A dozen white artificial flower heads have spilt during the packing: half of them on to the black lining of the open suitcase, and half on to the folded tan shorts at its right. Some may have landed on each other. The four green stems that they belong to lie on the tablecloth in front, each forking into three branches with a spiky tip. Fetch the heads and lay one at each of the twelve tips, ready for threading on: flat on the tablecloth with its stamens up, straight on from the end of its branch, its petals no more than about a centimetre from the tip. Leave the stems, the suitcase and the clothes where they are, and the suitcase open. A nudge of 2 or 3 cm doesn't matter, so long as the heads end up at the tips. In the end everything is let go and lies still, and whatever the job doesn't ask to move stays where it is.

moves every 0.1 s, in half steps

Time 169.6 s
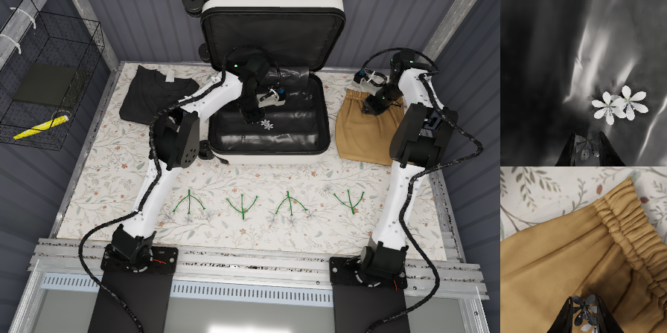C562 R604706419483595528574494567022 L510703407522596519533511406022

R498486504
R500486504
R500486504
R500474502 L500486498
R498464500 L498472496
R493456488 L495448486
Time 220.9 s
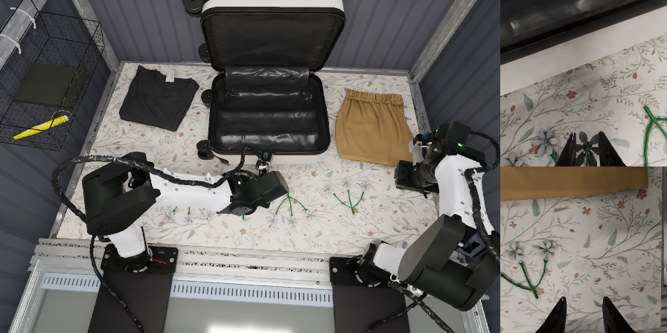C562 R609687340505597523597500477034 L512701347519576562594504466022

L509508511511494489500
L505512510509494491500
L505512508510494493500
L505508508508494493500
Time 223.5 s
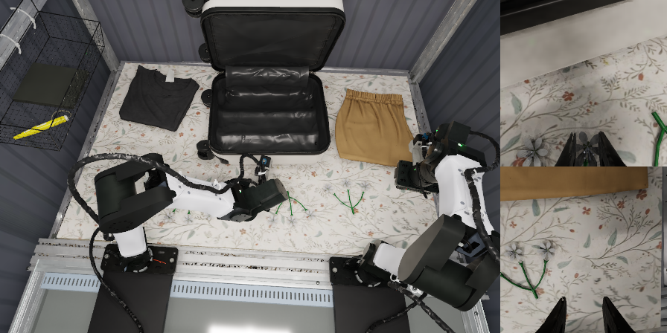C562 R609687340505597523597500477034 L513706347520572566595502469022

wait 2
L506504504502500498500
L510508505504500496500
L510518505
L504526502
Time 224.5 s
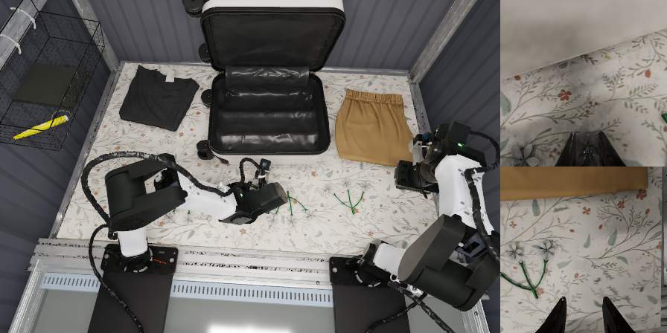C562 R609687340505597523597500477034 L514711348520572567595502469022

L502508502500500500514
L500506500500500500513
L500504500498500502508
hold
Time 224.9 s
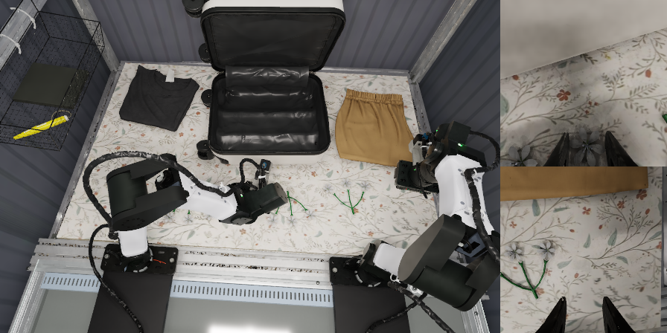C562 R609687340505597523597500477034 L514711348521571567595502469034

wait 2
L500490500
L500474500
L480456501498498500500
L466438504496496496500
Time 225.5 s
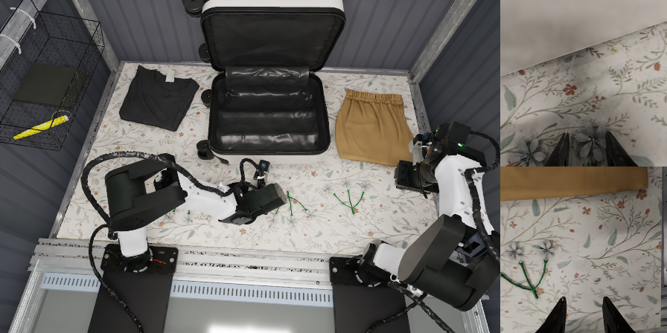C562 R609687340505597523597500477034 L511710347518573566595504469034

L446430506491492493500
L422444506486490497500
L414470498480490503500
L411482490474488506500
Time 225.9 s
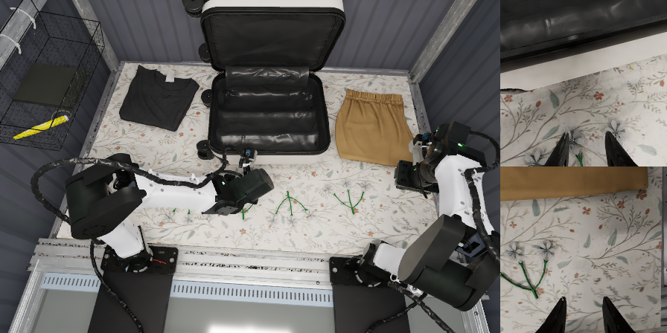C562 R609687340505597523597500477034 L502700349516574565597501476034

L411486488472488504500
L405484487470486502500
L429492485474490502500
L431494483472490502500
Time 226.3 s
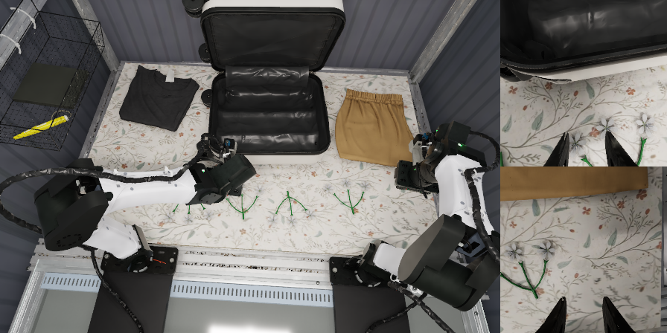C562 R609687340505597523597500477034 L489697350510580559599500484034

L424496481470490502500
L409488487468484502500
L435488485476490500500
L436492479474492502500
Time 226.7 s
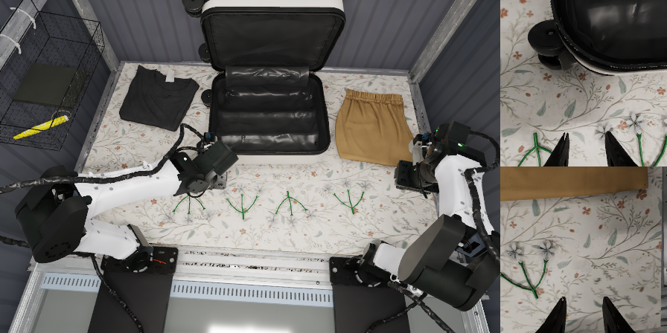C562 R609687340505597523597500477034 L477695350503586550600499495034

L432492481470494502500
L417484486468488500500
L441480488476494498500
L449476486480498495500
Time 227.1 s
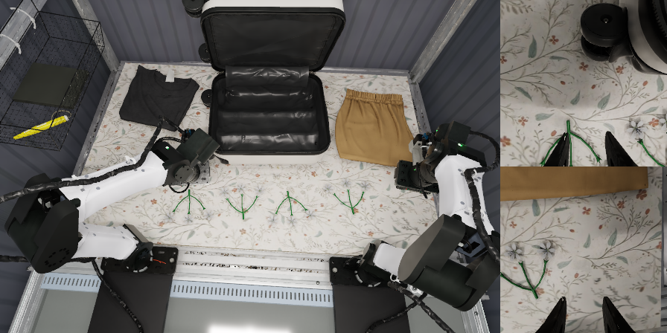C562 R609687340505597523597500477034 L464695350496592539600502505034

L445476486480498495500
L427472491478494496500
L451474494482498495500
L453474491484502495500
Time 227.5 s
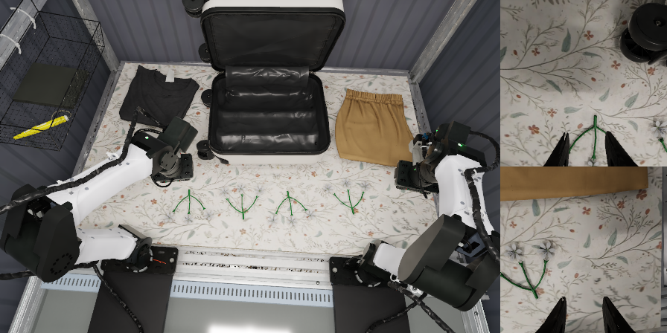C562 R609687340505597523597500477034 L453693350493595530599503512034

L449476490485502493500
L445476492487500493500
L449474494491504493500
L462474495495510492500
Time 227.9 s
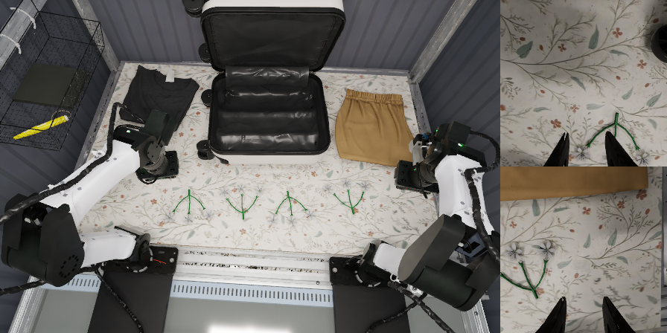C562 R609687340505597523597500477034 L443691349492597524599504517034

L466474496497512492500
L480476499500512494500
L488478501502512494500
L490480501501510492500
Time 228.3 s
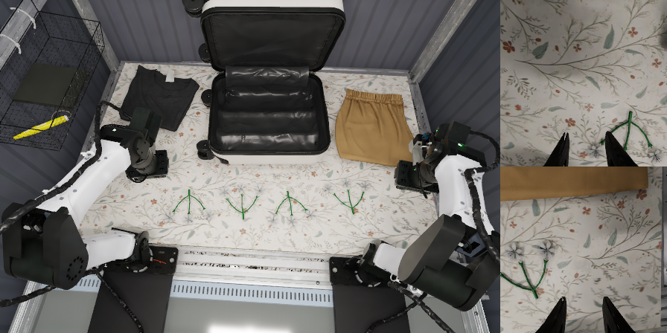C562 R609687340505597523597500477034 L437690349493597523599504515034

L488478503503508492500
L490478503503508492500
L496480502504508494500
L496480504504508494500
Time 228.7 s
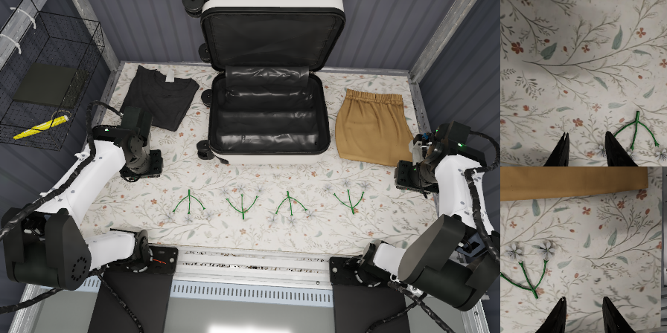C562 R609687340505597523597500477034 L434690348493597522599504514034

L496478504503506492500
L496478504503506492500
L500478506505506492500
L506480506506506494500
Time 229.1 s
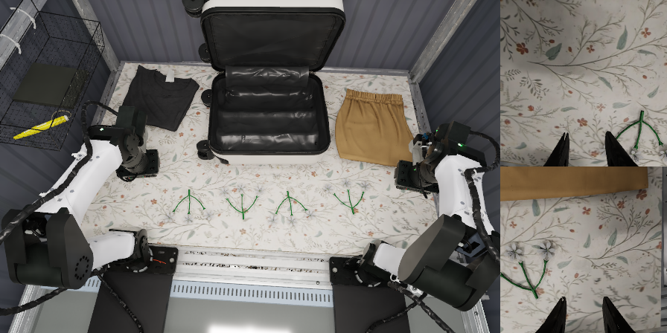C562 R609687340505597523597500477034 L432690348493597522599504514034

L510480505506506494500
L510480505506504494500
L510482505506504494500
L510482505506504494500
L510482505506504494500
L510480505506504494500
L510482505506504494500
